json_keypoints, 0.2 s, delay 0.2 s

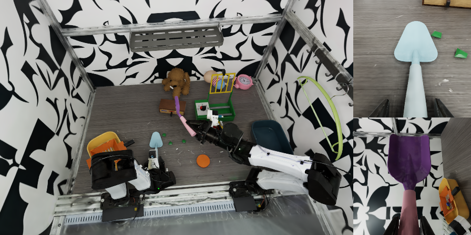R 224 -21 277, 58 81 -2, 0 -3 -100, 23. L 181 153 19, 90 1 -44, 1 -100 -1, 49. Camera -181 50 940, 56 -3 -83, -8 -100 -2
{"right": {"points": [153.8, -118.1, 280.3, 223.7, -20.0, 298.8, 223.7, -21.2, 256.1]}, "left": {"points": [73.6, 151.4, 72.8, 181.4, 118.3, 19.1, 180.8, 187.1, 19.6]}}

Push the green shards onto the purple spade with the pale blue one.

{"right": {"points": [153.7, -118.1, 280.4, 223.7, -20.3, 287.4, 223.7, -20.9, 267.4]}, "left": {"points": [76.9, 151.4, 70.1, 184.0, 115.4, 17.0, 184.5, 184.4, 16.1]}}
